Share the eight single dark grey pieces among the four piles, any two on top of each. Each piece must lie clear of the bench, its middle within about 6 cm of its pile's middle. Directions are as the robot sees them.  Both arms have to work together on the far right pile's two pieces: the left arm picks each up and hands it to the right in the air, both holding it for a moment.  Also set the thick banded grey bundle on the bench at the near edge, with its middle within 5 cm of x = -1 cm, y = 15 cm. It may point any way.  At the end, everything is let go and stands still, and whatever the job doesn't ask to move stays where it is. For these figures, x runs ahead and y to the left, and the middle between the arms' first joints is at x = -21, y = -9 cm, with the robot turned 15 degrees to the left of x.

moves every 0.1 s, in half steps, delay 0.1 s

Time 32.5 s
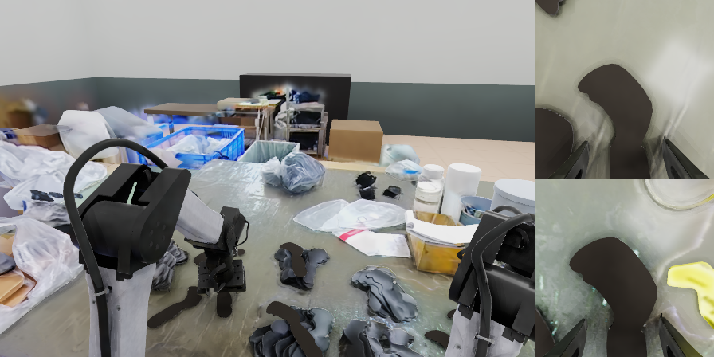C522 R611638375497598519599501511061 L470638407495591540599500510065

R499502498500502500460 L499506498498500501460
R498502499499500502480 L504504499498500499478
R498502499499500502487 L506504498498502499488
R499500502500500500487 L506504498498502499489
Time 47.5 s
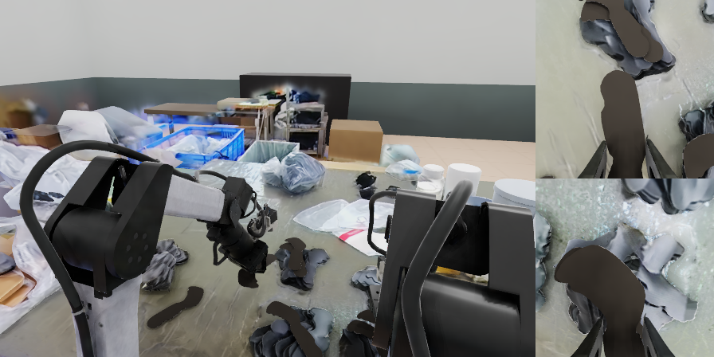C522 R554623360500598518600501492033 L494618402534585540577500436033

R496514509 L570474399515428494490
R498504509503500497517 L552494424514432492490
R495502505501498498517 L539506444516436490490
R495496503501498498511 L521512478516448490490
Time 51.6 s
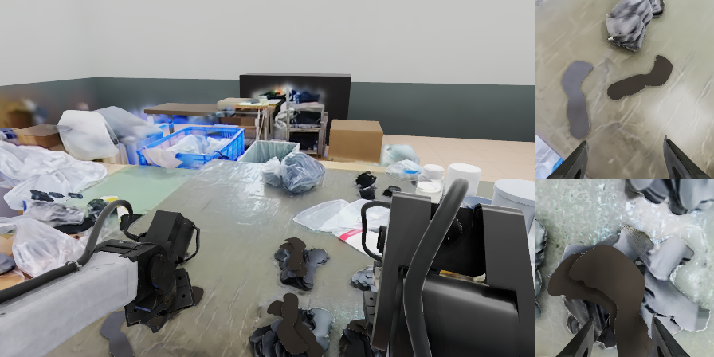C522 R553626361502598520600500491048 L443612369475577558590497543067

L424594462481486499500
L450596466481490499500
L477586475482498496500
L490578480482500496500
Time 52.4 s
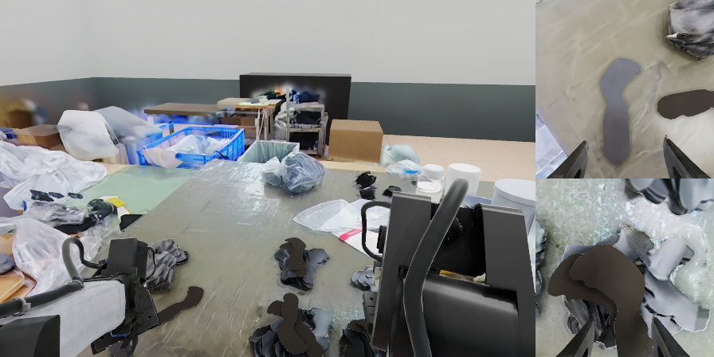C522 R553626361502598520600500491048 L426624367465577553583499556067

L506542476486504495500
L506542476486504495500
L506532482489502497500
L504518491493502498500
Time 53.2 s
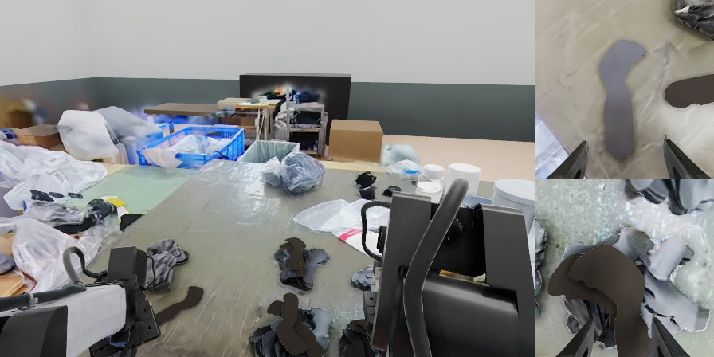C522 R553626361502598520600500491048 L427629365468581549584501555067

hold
L495514497
L489526497
L492532492
L499530490
L502526493
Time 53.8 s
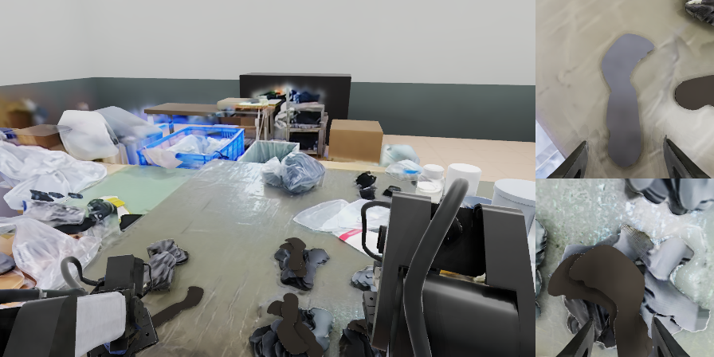C522 R553626361502598520600500491048 L426634364467581548583501555067

L501524498
L500520500
L501518502
L501512502
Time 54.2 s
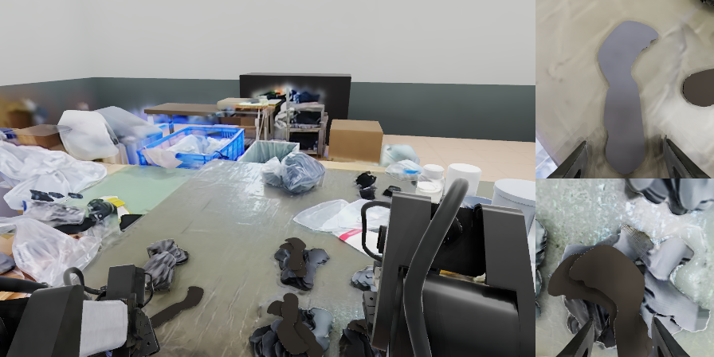C522 R553626361502598520600500491048 L426637364467581549583501555067

L501512496
L504512491
L504512491
L504510491
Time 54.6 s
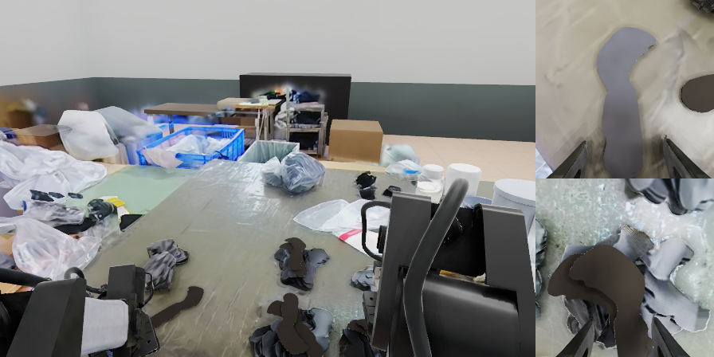C522 R553626361502598520600500491048 L426637365467580550583500555067

L504512491
L504510491
L504510491
L502510491496500499460
L502510491496500499460
L507510494497502497478
L509508496498502494489
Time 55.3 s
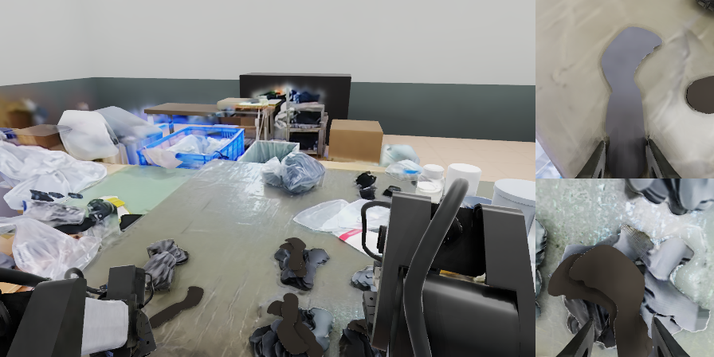C522 R553626361502598520600500491048 L425637364465580549583502556036

L509508496497502495489
L509510496497502495489
L509508496498502494490
L507508496
L509508496498502494490
L509510496497502495490
L509510496497502495490
L509508496497502495490
L509506496
L509508496
R503490505 L505492503
R504478509 L503478512
R502454514500494500500 L508432521499520496490
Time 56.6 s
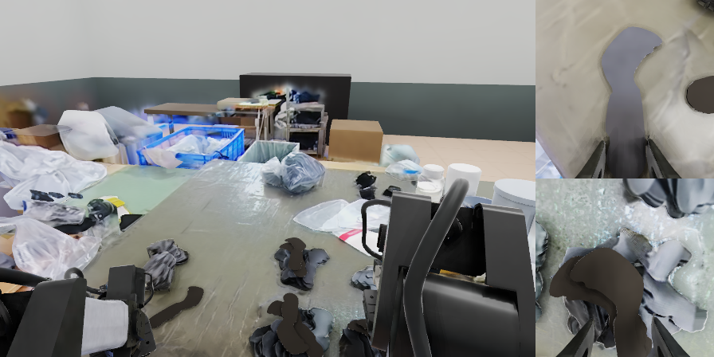C522 R553625362502598521600499491048 L425637364465580548583502556036

R498440515502488499500 L512388530503538497490
R486438541515460500505 L534346549512566499490
R475444562525432502505 L553316569521586501490
R461458579531412508509 L586324574521600501490
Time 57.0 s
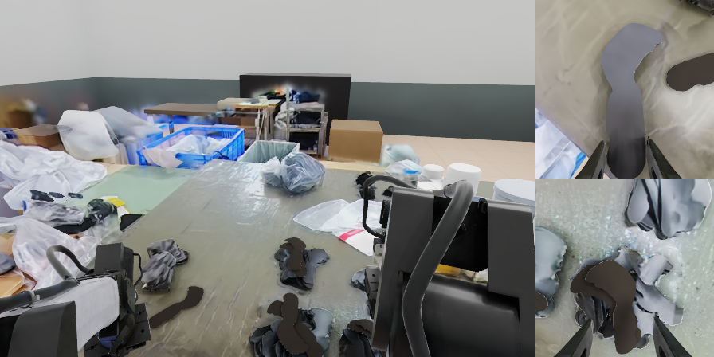C522 R554614368502596526600498500052 L428626363478586546592502540036

R451470588532400512506 L610342572521606501490
R443490590528396519509 L634374570519608501490
R437500591529392523506 L648396568516606500490
R430506579526398526500 L656422566514604498490
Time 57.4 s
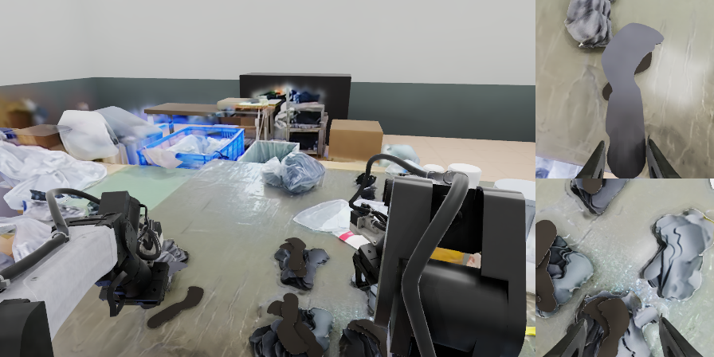C522 R549607383484590539590497544063 L445607372506585552599499489036

R427508569526406528500 L658436566516600498490
R428512550522420527500 L658456564515600496490
R431516537519432526500 L658466564515600496490
R445518521512452522500 L656478566517600493490
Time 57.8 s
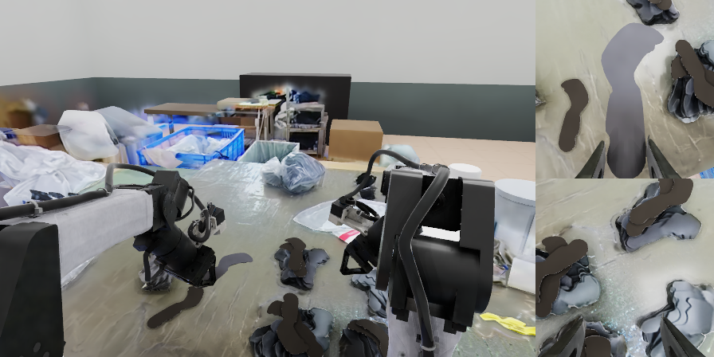C522 R541606394458583536563499578064 L469605380533586539580497440036

R457518511508468516500 L658486566518602491490
R472518503504482514500 L646494559518596489490
R481516499499488513500 L634498553518590489490
R487520497495492512500 L611498543517576487490
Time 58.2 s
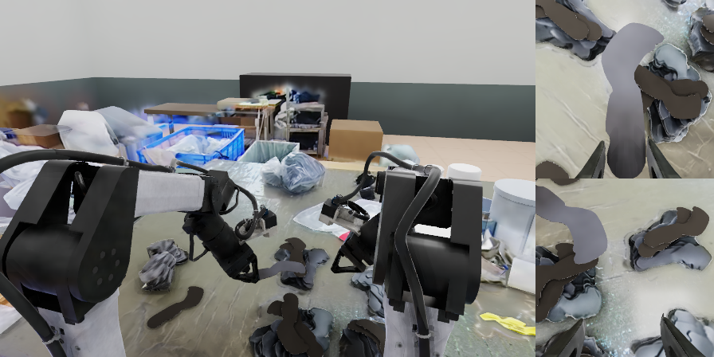C522 R536606396449579533550496586064 L492611389549586517542494410036

R489520499494494510500 L594500535517564487490
R489522499494496510500 L569490527515544488490
R491522496494498510500 L556484524516530490490
R491518496494498508500 L539472521514518490490
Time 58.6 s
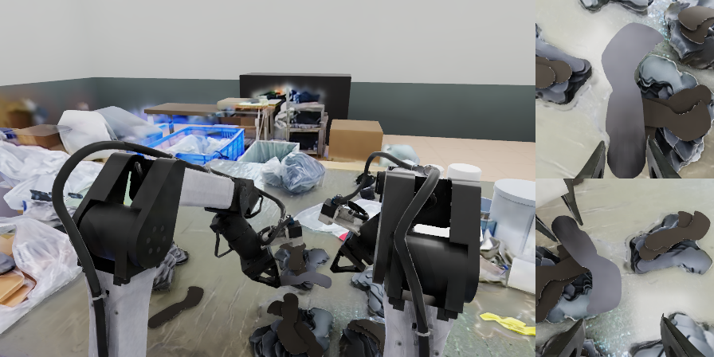C522 R536607397447578532548497587064 L503617393554584503515494401036

R495512495495500505500 L530468519512512491490
R497508497 L525464518512508491490
R499504496 L524464519510506491490
R499506496 L524466519510506491490
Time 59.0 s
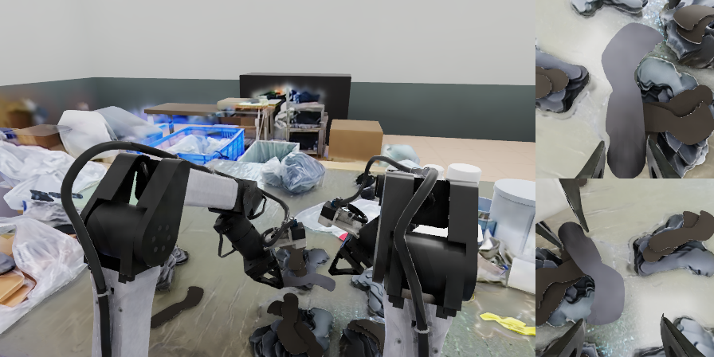C522 R535608396445577531548499588064 L505618393554584502511495401036

R499506496 L524466519510506491490
R499506496 L520472511507504494490
R499504496 L512484505503502497490
R499504496 L505492503
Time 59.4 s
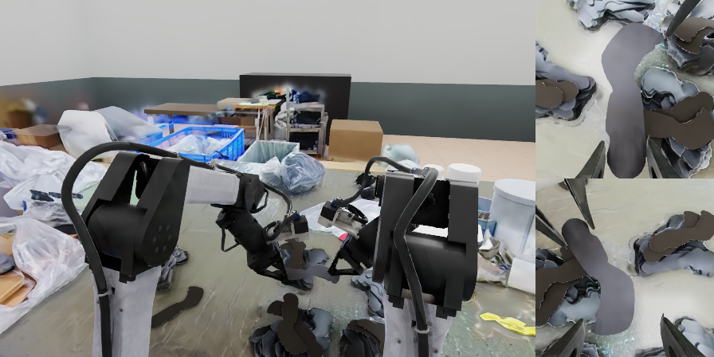C522 R535608396444577531548500588064 L507614395557582504509499400036

hold
hold
hold
hold
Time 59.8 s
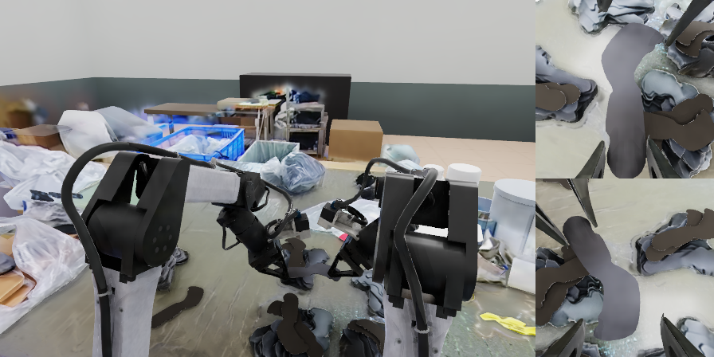C522 R535609396444577530548501588064 L508613395557582504508499400036

R494506502
R488512503500502500500
R479520506500506500500
R473524507500508500500
R478514504500508500500
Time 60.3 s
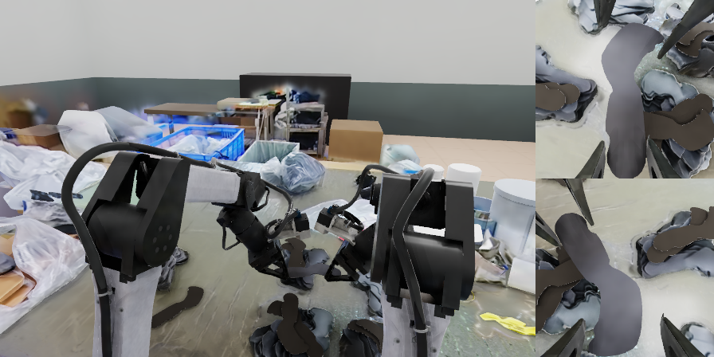C522 R532614396444577530548501588064 L508613395557582504508499400036

R486500504501508498500
R497486505503506497500
R501480504503506497500
R503476503505504495465
